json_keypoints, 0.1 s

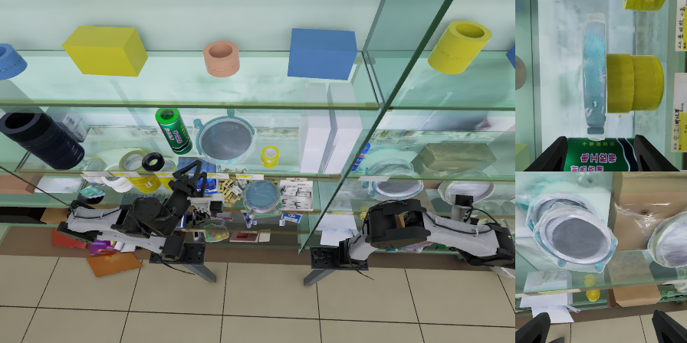R 103 -587 225, 81 -11 -57, -10 -99 6, 92. L 150 160 391, 92 -40 2, 2 0 -100, 63. Camera -198 -26 971, 52 3 -86, 4 -100 -2
{"right": {"points": [5.6, -573.2, 294.3, 108.2, -530.9, 222.3, 97.5, -642.2, 228.5]}, "left": {"points": [40.2, 207.2, 388.5, 151.3, 159.8, 349.7, 149.5, 159.8, 432.1]}}

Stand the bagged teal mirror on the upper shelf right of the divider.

{"right": {"points": [5.6, -573.2, 294.4, 108.3, -530.8, 222.3, 97.5, -642.1, 228.6]}, "left": {"points": [33.9, 201.8, 388.4, 145.1, 153.9, 351.0, 141.9, 152.4, 432.7]}}
